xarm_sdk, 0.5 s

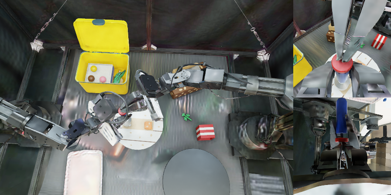R 3 60 288, -38 85 -36, -91 -41 -1, 0. L 10 56 234, 56 -64 -53, -76 -65 -1, 22. Camera -189 -24 871, 37 2 -93, 6 -100 0
right.set_servo_cartesian([3.1, 60.3, 287.9, -178.6, 68.7, -64.5])
right.set_gripper_position(0)
left.set_servo_cartesian([9.5, 56.3, 234.1, -179.2, -58.2, -50.0])
left.set_gripper_position(275)

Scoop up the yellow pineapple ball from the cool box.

right.set_servo_cartesian([4.1, 58.8, 277.0, -179.1, 68.0, -65.1])
right.set_gripper_position(7)
left.set_servo_cartesian([9.4, 56.8, 232.7, -179.2, -58.0, -50.0])
left.set_gripper_position(86)
